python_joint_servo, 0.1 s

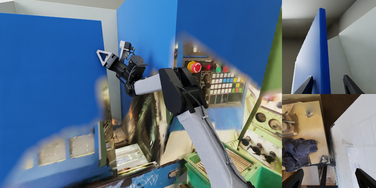R joints -13 76 99 -85 -5 -11, 271 -353 327, 48 -1 -88, 0 -100 2, 92. L joints 109 131 112 61 -30 40, -275 865 448, -67 47 57, 40 88 -25, 54. Camera -262 179 450, 23 93 -28, 97 -24 0
right.servo_j([-0.219, 1.322, 1.735, -1.480, -0.080, -0.198])
right.gripper.move(0.092)
left.servo_j([1.900, 2.289, 1.948, 1.061, -0.523, 0.702])
left.gripper.move(0.054)

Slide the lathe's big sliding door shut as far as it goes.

left.servo_j([1.902, 2.358, 2.071, 1.128, -0.553, 0.737])
left.gripper.move(0.055)
